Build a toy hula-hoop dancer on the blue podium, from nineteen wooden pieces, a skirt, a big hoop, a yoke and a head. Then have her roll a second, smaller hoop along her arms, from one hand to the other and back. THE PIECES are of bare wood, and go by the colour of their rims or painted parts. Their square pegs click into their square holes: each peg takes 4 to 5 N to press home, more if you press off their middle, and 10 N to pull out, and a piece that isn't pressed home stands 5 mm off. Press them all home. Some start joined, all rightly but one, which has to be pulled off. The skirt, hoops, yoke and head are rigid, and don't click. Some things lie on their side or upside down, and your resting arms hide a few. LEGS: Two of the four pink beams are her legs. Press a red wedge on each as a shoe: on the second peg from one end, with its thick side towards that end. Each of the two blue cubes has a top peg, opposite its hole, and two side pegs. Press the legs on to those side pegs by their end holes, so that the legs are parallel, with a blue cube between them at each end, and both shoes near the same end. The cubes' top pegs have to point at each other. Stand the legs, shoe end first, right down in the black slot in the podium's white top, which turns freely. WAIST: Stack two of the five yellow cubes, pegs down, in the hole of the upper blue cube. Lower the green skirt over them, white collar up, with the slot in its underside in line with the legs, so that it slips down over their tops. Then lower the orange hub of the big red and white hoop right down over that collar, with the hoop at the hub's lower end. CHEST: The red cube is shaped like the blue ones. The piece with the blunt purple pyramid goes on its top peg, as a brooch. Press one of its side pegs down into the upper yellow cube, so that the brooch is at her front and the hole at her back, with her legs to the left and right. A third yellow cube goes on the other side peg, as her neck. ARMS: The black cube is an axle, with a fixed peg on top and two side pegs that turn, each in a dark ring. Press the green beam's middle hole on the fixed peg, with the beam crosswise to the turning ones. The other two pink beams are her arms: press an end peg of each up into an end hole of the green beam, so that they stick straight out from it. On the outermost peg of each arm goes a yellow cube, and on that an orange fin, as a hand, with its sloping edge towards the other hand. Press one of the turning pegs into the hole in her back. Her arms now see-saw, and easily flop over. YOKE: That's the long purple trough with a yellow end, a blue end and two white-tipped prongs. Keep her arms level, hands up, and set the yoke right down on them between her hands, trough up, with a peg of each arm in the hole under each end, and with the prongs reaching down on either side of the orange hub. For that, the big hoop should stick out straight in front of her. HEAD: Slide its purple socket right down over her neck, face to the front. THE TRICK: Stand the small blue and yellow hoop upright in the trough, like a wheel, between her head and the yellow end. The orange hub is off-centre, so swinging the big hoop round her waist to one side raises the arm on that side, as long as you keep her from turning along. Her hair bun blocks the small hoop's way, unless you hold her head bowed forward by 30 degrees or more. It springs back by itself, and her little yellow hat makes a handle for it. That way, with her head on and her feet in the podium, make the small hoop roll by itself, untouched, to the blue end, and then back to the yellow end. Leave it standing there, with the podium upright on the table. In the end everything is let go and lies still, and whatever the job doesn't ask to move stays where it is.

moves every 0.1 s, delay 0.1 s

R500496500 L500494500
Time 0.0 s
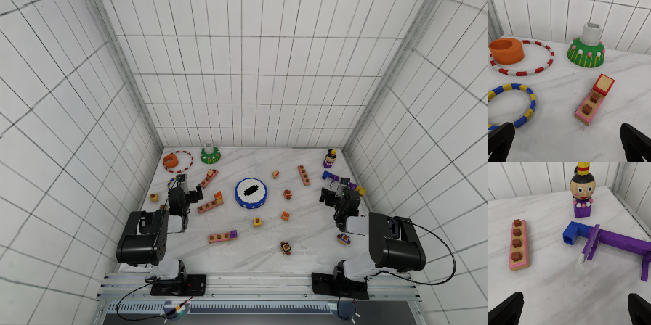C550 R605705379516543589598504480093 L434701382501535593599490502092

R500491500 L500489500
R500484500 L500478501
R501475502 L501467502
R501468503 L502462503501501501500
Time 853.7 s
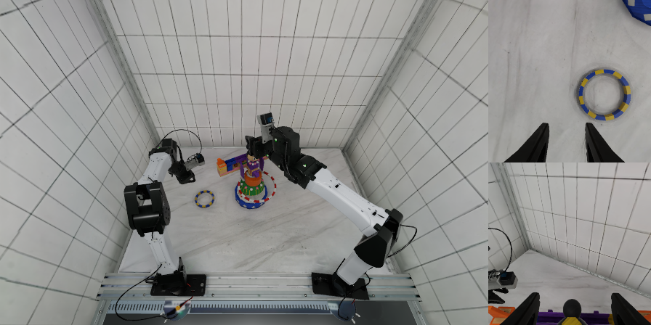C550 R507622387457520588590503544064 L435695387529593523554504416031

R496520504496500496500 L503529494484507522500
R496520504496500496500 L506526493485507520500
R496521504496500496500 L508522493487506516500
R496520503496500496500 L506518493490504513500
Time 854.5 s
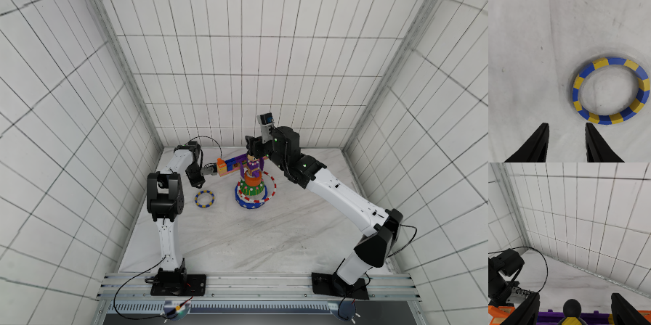C550 R507622387457520588590503544064 L439709387503600503542502409031

R496520504496500496500 L503509496496500503500
R496520503496500496500 L503510496497500502500
R496520503496500496500 L503511497497499501500
R496521503496500496500 L502511496497499501500
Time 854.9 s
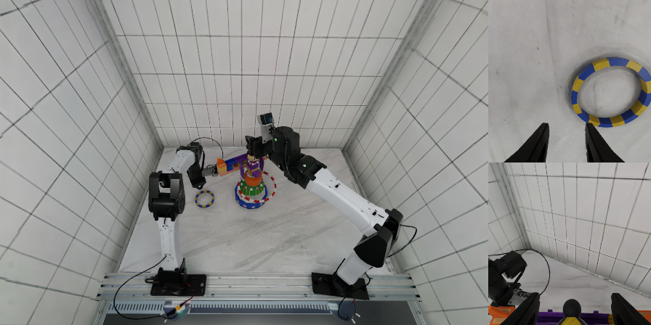C550 R507622387457520588590503544064 L440710387501600502542502409031

R496520503496500496500 L502511494496499501500
R496520503496500496500 L502509493496500501500
R496521503496500496500 L502508493496500501500
R496520503496500496500 L502508492496500501500
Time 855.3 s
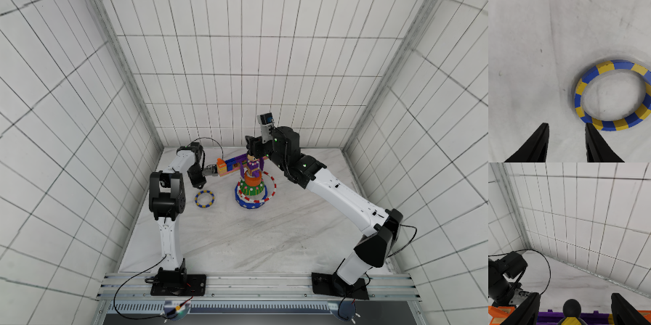C550 R507622387457520588590503544064 L440711388500600503542503409031

R496521503496500496500 L502508492496500501500
R496521503496500496500 L502508492496500501500
R496521503496500496500 L502506492496500501500
R496520503496500496500 L502506492496500501500
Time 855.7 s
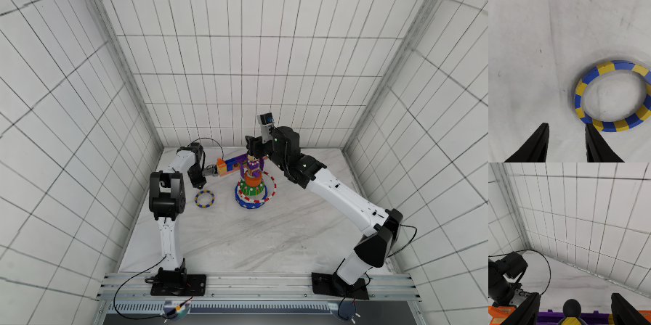C550 R507622387457520588590503544064 L440711388500600503542503409031

R496520503496500496500 L501506492496500501500
R496520503496500496500 L501506492496500501500
R496520503496500496500 L502506492496500501500
R497519503496500496500 L502506492496500500500
R497518502496500496500 L502506492496499500500
R499513501497500497500 L502506492496500500500
R500509500498500498500 L502506492496500500500
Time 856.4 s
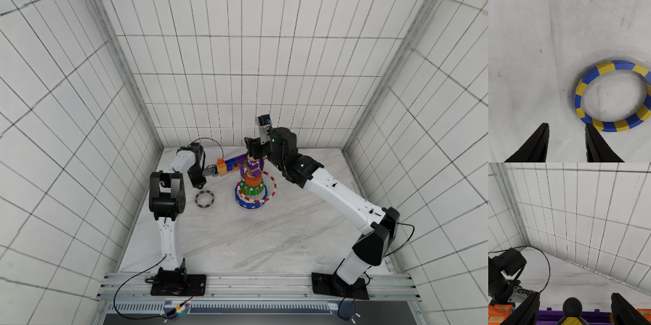C550 R506625388457523587590502544064 L440711388500600503542503409031

R500507500 L502506492496500500500
R500507500 L502506492496500500500
R500507500 L502506492496500500500
R500507500 L502505493496500500500
R500507500 L502504494497500500500
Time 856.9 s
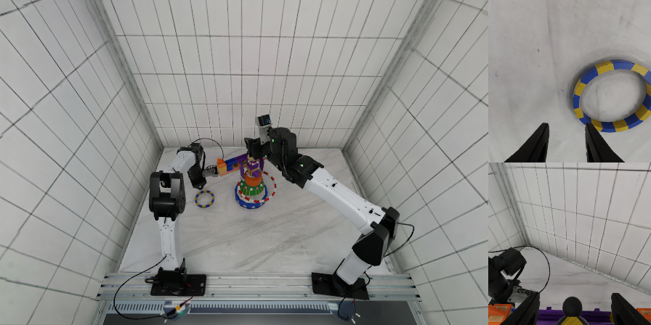C550 R506625388457523587590502544064 L440712387500600502542502409031

R500507500 L501503495
R500506500 L500502496
R500504500 L500501497
R500502500 L500501497
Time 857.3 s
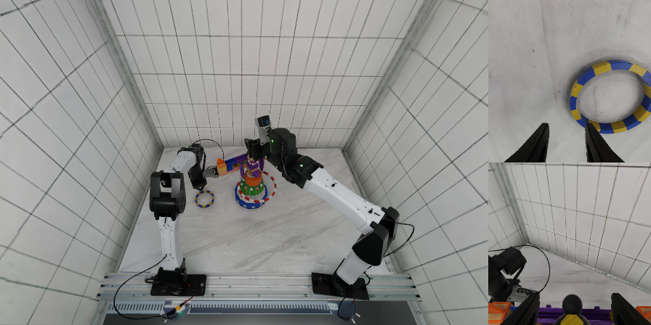C550 R506627388457524587590501544064 L440713386500600501542501409031

R500502500 L500501497
R500502500 L500501497
L501501497
L501500497
L500500498
L500500498
L500500498
L500500498
L501507497
L502514497
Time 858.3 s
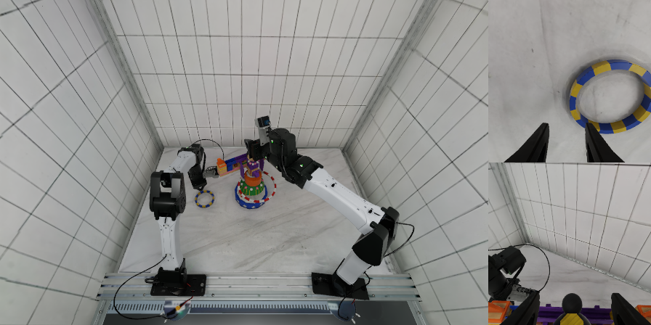C550 R506627388457525587590501544064 L440713386500600501542501409031

L502513498
L502513501
L502512503
L502512503
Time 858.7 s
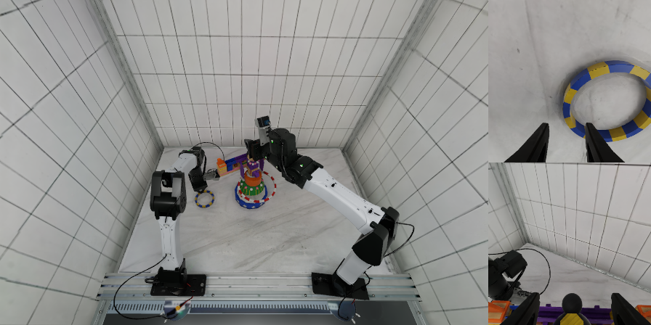C550 R506627388457525587590501544064 L441717385500600499542499409031

L502510503
L502509503
L502509503
L501507502
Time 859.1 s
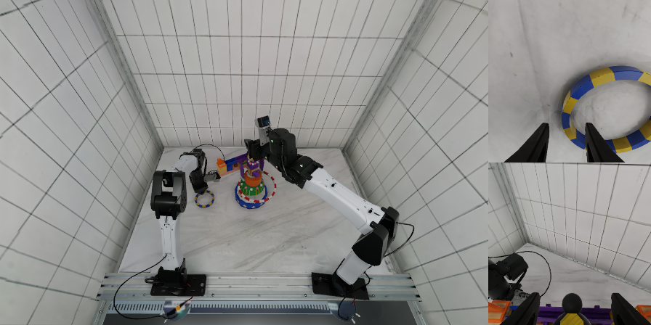C550 R506627388457525587590501544064 L441720385500600499542499409031

L501508502
L501508502
L501507502
L501505502
